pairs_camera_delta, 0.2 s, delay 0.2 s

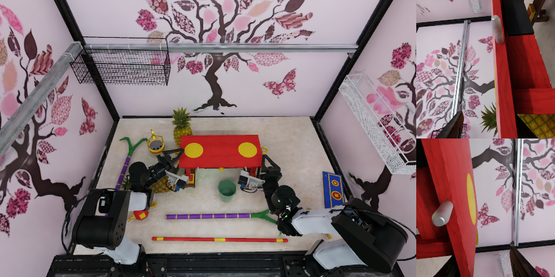R 211 88 814, -12 -81 57, 7 -58 -81, 54. L -103 65 835, 76 -54 36, -1 55 83, 53. Camera 880, 0 -63 -77

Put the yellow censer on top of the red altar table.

R: position x=+0 y=+14 z=+14 rotation rx=-3.4 ry=+2.7 rz=-2.9 grip=+1 | L: position x=+0 y=+10 z=+14 rotation rx=-5.6 ry=+0.4 rz=-0.2 grip=+1
